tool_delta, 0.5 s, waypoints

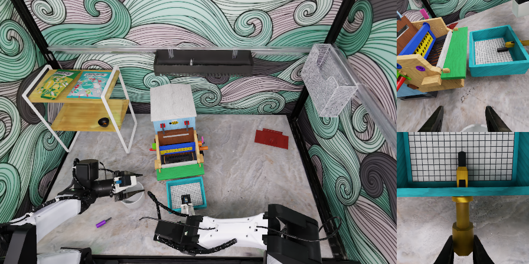R -33 821 261, -5 87 49, 99 -3 14, 21. L -216 752 392, 86 38 35, 19 40 -90, 51. Camera 885, 0 76 65, 100 0 0

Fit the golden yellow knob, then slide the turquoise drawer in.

R514490501503499500479
